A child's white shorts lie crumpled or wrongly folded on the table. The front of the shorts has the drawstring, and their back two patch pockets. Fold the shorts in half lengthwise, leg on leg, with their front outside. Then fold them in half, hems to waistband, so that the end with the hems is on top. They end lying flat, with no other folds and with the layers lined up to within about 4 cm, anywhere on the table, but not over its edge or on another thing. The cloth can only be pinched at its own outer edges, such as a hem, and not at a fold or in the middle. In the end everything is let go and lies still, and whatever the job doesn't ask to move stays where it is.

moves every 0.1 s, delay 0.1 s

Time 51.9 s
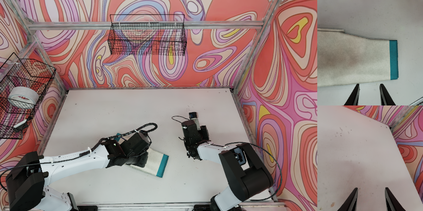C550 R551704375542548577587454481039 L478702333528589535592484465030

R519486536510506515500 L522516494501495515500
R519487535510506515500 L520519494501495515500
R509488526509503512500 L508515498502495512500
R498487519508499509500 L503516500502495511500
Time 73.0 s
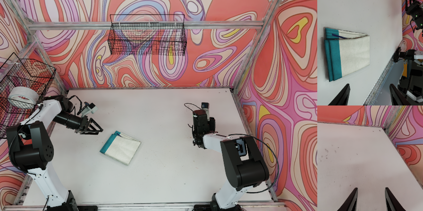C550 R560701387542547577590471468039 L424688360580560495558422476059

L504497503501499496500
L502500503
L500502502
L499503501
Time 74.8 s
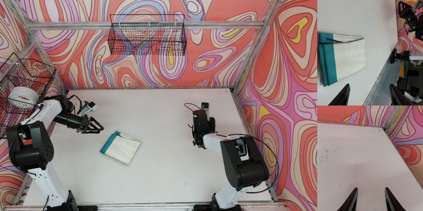C550 R560701387542547577590471468040 L426686361582557497554420475059

L500502499
L500502499
L500502499
L500502499
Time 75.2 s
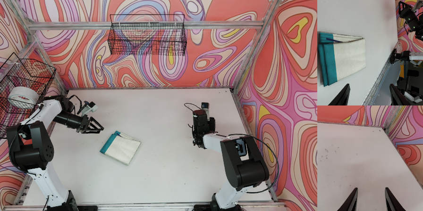C550 R560701387542547577590471468040 L426686361582557497554420475060

hold
hold
hold
hold
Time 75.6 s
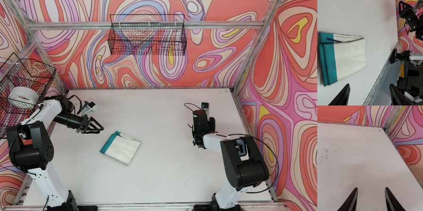C550 R560701387542547577590471468040 L426686361582557497554420475060

done
